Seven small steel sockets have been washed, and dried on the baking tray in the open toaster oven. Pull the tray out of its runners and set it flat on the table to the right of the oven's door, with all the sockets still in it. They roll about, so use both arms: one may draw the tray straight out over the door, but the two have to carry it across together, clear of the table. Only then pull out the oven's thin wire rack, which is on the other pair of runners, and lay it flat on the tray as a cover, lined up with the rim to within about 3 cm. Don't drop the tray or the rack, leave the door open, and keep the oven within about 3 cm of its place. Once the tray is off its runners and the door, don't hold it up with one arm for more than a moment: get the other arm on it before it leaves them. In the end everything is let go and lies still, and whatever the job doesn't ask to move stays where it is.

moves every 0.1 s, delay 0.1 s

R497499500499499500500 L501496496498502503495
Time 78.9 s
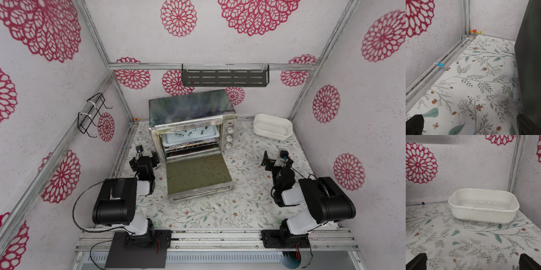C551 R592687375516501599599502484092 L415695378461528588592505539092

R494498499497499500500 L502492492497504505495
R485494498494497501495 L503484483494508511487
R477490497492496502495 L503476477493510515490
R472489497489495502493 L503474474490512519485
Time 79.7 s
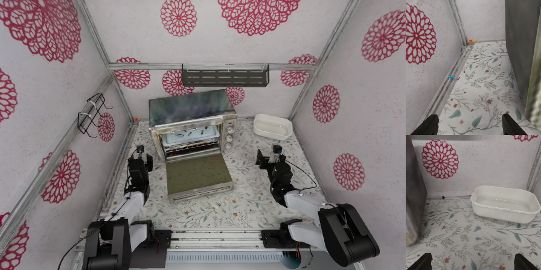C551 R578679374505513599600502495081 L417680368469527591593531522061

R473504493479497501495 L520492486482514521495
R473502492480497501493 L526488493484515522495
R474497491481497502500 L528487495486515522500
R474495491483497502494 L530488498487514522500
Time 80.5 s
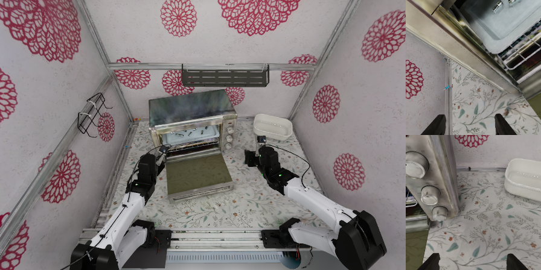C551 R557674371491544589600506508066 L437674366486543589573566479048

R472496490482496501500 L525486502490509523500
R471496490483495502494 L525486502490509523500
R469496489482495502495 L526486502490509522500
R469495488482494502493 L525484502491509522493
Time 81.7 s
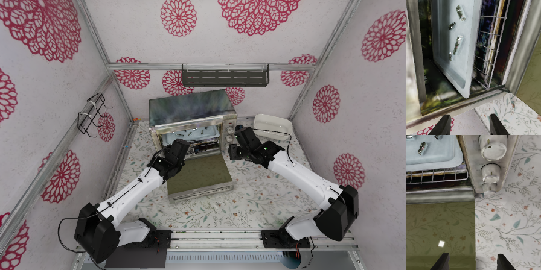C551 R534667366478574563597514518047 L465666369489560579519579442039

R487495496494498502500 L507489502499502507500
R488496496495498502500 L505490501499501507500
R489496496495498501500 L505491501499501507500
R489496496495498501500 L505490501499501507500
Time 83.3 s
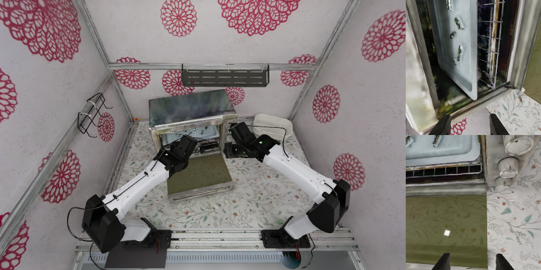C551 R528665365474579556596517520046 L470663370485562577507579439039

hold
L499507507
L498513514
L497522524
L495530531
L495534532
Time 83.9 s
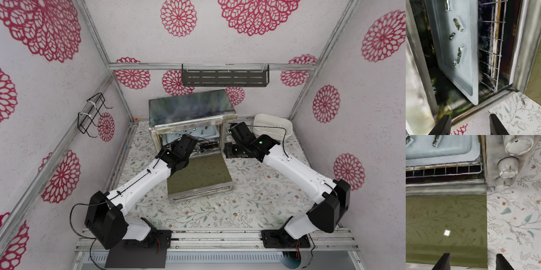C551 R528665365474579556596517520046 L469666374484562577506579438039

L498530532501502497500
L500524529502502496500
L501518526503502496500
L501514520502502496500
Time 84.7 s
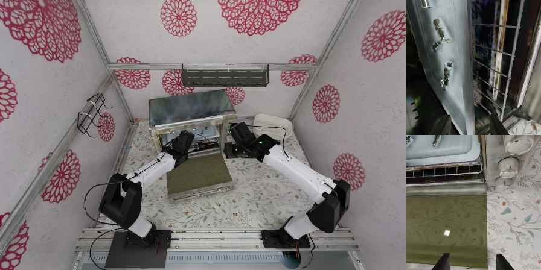C551 R528665365474579556596517520046 L467678388483562577506578438039

L499510510501502497500
L499511509500502497500
L498512509
L498512508
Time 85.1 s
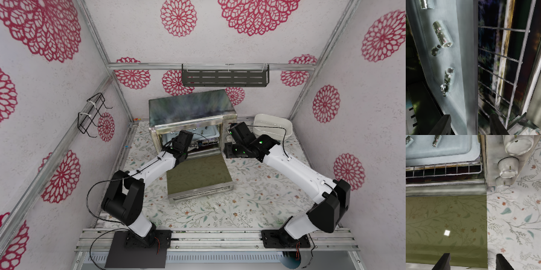C551 R528665365474579556596517520046 L466680390484561577507579439039

L499509505500501498491
L500506503500501498491
L500504502501501498495
L500504502
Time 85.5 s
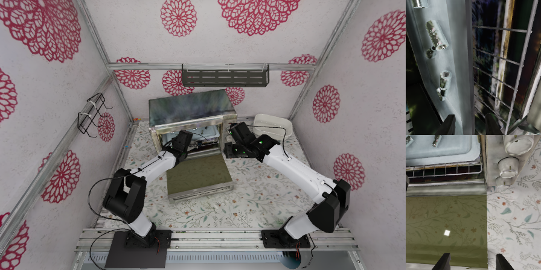C551 R528665365474579556596517520046 L466681392484562577506578438030

L500504502
L500505501
L499506500499500499470
L499504500499500499470
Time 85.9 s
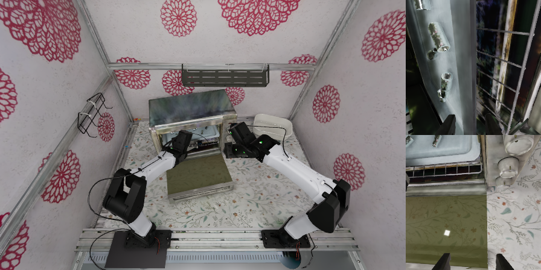C551 R528665365474579556596517520046 L466682392485561578507579439020

L500503499499500499489
L500506496497501501491
L499506497497501501491
L500506497497501501491
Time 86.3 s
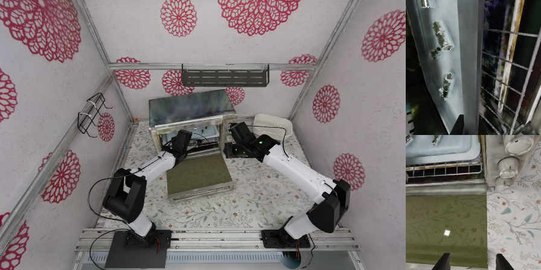C551 R528665365474579556596517520046 L466681393485560579509580441010

L500506497497501501491
L500506497497501501491
L500506497497501501491
L500505497
L500505497
L500505497
L500505497
L500505497
L500505497
L500504498
L500504498
L500504498
L500504498
L500504498
L500504498
L500504498
L500504498
L500503498
L500503498
L500503498
L500503498
L500503498
L500503498
L500503498
L500503498
L501503494
L502503490
R500501501 L504504479
R500502501 L506504468
R500503502 L509504457
R501504502 L510504453
R501503502 L507503463
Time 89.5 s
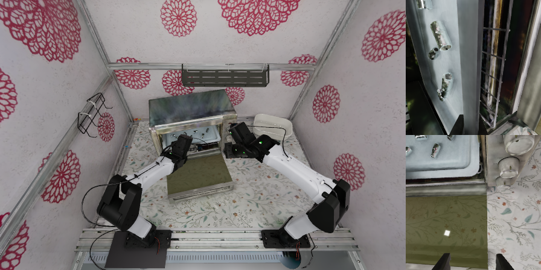C551 R528666365474579556596517520046 L467681384487561578508579440010

R501504503 L507503463
R501504503 L508503460
R501503503 L506503464
R500503502 L506503463
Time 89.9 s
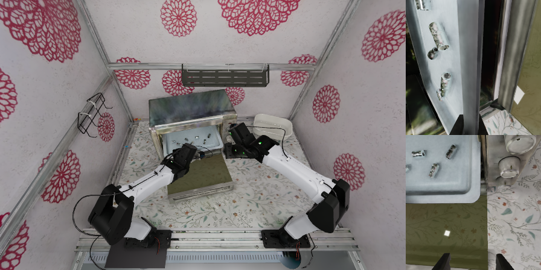C551 R528666365474579556596517520046 L470682373487561578508579440010

R501503502 L506503466
R501503502 L506503466
R501503502 L503502475
R501501502 L503502479
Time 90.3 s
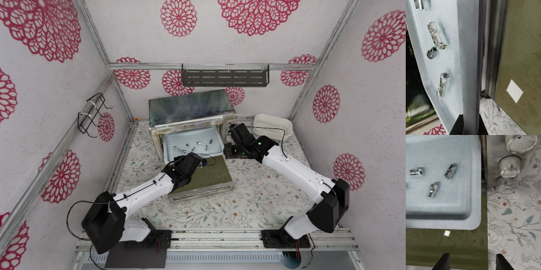C551 R528667365474579556596517520046 L472682363486561578509579440010

R501502502 L502502481
R501502502 L502501481
R500502501 L502501482
R499502500 L502501485
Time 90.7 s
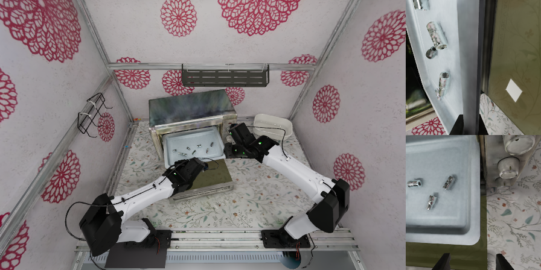C551 R529667365474578556596517520046 L473682358485561578509579440010

R499502500 L501500486
L501500487
L501500487
L501499488
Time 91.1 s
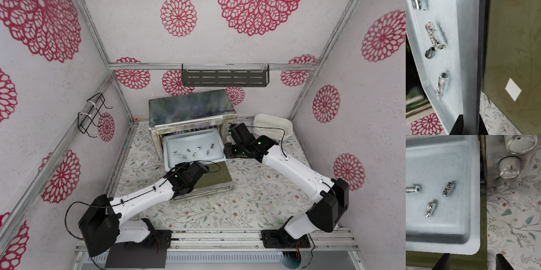C551 R528667366474579556596517521046 L474683355485561578509579440010

L501499491
L501499494
L500498496
L500498497
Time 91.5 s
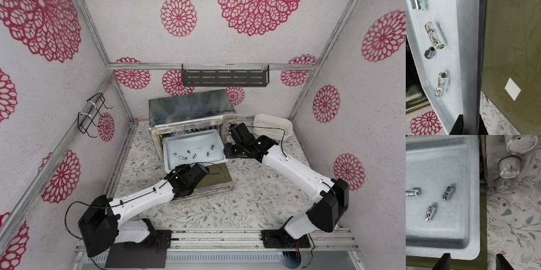C551 R528667366474579556596517521046 L474683353485561578509579440010

L500498497
L501498497
L501498497
L501498499
L501498500
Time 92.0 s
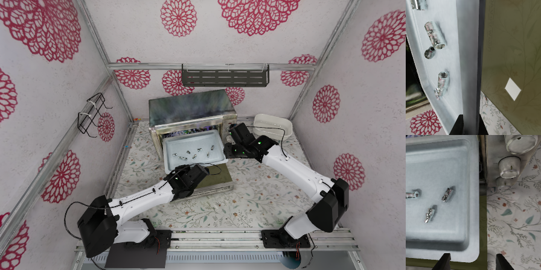C551 R528667366474579556596517521046 L474683352485561578509579440010

L501498501
L501498501
L501498501
L501498501
L501498501
L501498501
L501498501
L501498501
L501498501
L501498501
L501498501
L500498501
L500498501
L500498501
L500498501
L500498501
R498506504 L500498501
R496513508
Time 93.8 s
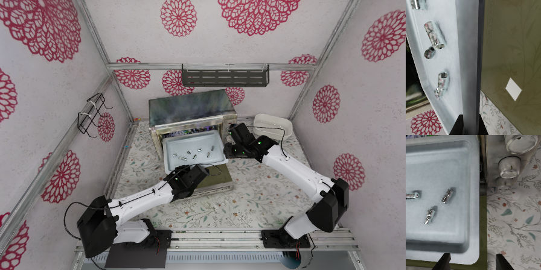C551 R528668366474579556596517521046 L474683352485561578508579439010

R493521514500500500494
R491523517500500500494
R491520517
R491514515
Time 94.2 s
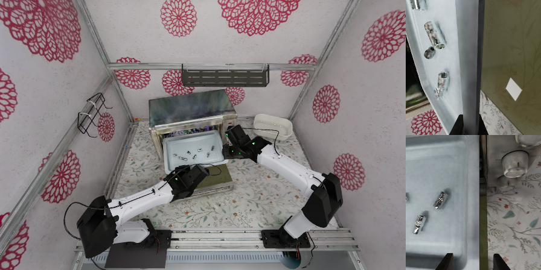C551 R527675369475580554597516520041 L474683352485561578508579439010

R493509512502499502500
R494506511502499502500
R495505509
R496505508
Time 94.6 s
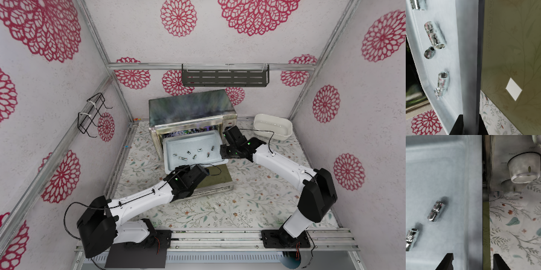C551 R525679372475580555597517520041 L474683352485561578508579439010

R496506507
R497506506
R497507506
R498505505
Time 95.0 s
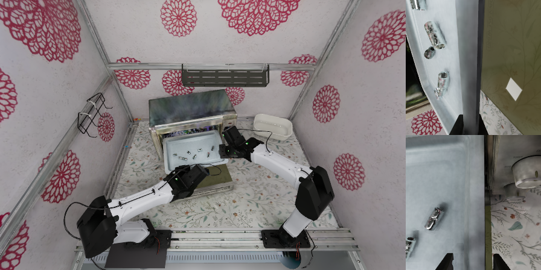C551 R524682374474579555596517520041 L474683352485561578508579439010

R498502503501499500495
R499500502501499500495
hold
hold
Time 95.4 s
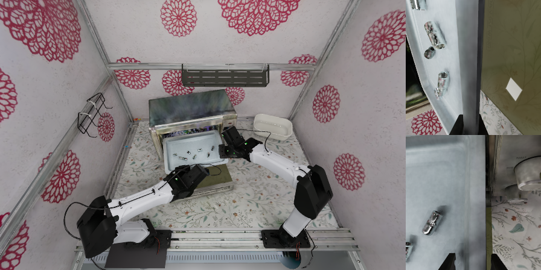C551 R523683375474579556596517520036 L474683352485561578508579439010

hold
hold
R500500500500500500494
R500500500500500500494
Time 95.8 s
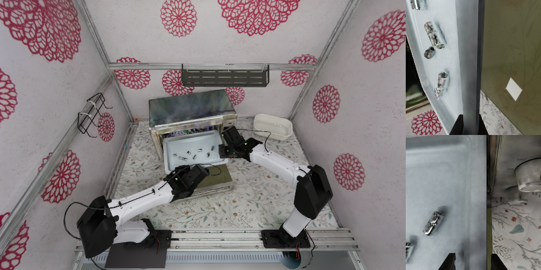C551 R523683375474579556596517521036 L474683352485561578508579439010

R500500500500500500489
R500500500500500501489
R500500500500500500489
R499499499500500501489
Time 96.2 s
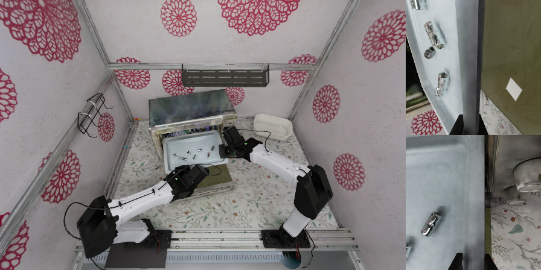C551 R524683376474579556596517520021 L474683352485561578508579439010

R499498500500500501489
R499498500500500501494
R499499500500500500494
R499499500500500500494
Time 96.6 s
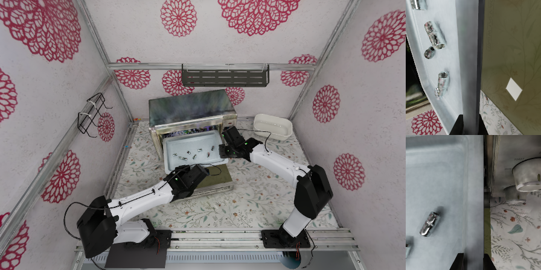C551 R524683376475579556596517520020 L474683352485561578508579440010

R500499500500500500504
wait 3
R501498497 L501499498
R501498494 L502499494
R504496485 L504497485
R506495476 L506496477
R509493466 L508494467
R509491460 L508491461
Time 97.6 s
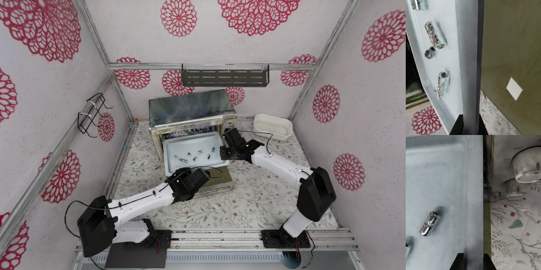C551 R525683372474579555596517520020 L475683348485560578507580440010

R509489458 L508489459
R509487459 L508488459
R509482466505499500500 L509487464503498499490
R510481471507498501500 L511486468504497499490
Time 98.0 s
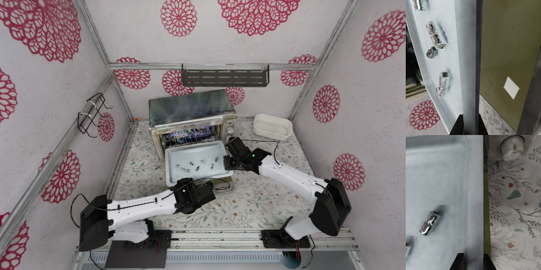C551 R528684359475582551597518517020 L478682336486563576506577437010

R520484480508498501500 L521489477505497499490
R529486488508498501500 L530491485505497499490
R536489500508498501500 L537495498506497499490
R539491509508498501500 L540497507506497499490
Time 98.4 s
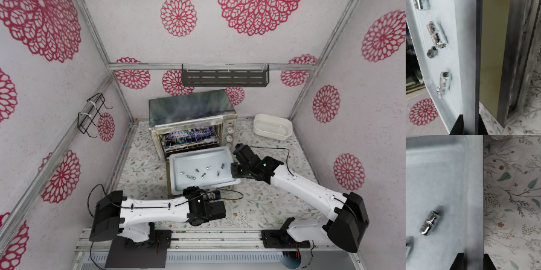C551 R535683349476583551597518517020 L485681326486564576506577436010

R535492513508497501500 L538499511505498499490
R535492512509498501500 L538500512505500499491
R536491511510500501500 L538500513505502498491
R539491509510501501500 L540500514505503498491
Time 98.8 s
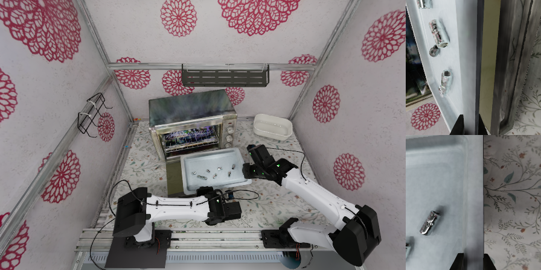C551 R550686349477584550597518515020 L499684327486563576506577437010

R527489509510500501500 L529498512505502499491
R527489509510500500500 L529498513505503499491
R531491509509501500500 L532498514505504500491
R536492509509502500500 L538499515505505500491
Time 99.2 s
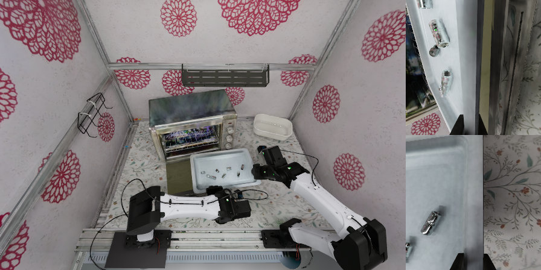C551 R561687349478583551598519511020 L510686329490564576504577436010

R540493509509502500500 L541500515505505500491
R540494508509502499500 L541501515505505500491
R536493508509501499500 L538501514505504500491
R536493508509501499500 L538501514505504500491
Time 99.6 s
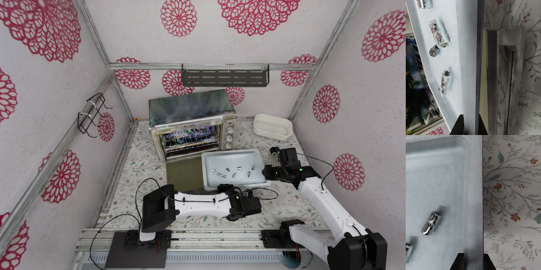C551 R575690349481583553598520505019 L522688332494564577500577436010

R537493509509501499500 L539501514505505500491
R535493508509501498500 L536501513505504500491
R536494508509501498500 L537502513504504500491
R537495509509501498500 L539503514504504500491
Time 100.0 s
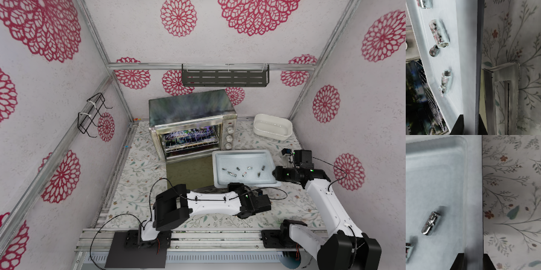C551 R588692348484582554598520499019 L534690335499563578497578437010

R536495509508500498500 L539503513504504500491
R537497510508500498500 L540505514504504500491
R539496510508500498500 L540505515504505500491
R538495511508501498500 L540505515504505500491
